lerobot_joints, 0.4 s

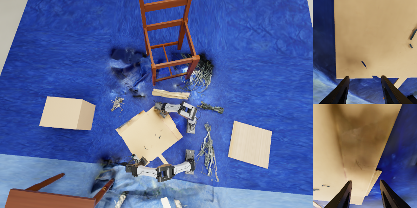R joints -18 107 51 -40 -6 23, 255 -244 48, -6 12 -99, -65 -76 -5, 53. L joints 8 142 109 -65 4 44, 430 226 46, -13 -9 -99, -58 -80 15, 62. Camera 331 -47 1403, 2 -21 -98, -100 -9 0
{"right_j1.pos": -17.6, "right_j2.pos": 107.3, "right_j3.pos": 51.5, "right_j4.pos": -39.8, "right_j5.pos": -5.5, "right_j6.pos": 22.7, "right_grip.pos": 58, "left_j1.pos": 7.8, "left_j2.pos": 141.5, "left_j3.pos": 108.9, "left_j4.pos": -65.3, "left_j5.pos": 4.0, "left_j6.pos": 44.2, "left_grip.pos": 68}

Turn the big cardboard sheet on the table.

{"right_j1.pos": -25.2, "right_j2.pos": 105.0, "right_j3.pos": 46.7, "right_j4.pos": -30.1, "right_j5.pos": -10.4, "right_j6.pos": 20.7, "right_grip.pos": 62, "left_j1.pos": 11.3, "left_j2.pos": 155.5, "left_j3.pos": 134.9, "left_j4.pos": -79.3, "left_j5.pos": 5.9, "left_j6.pos": 56.6, "left_grip.pos": 68}
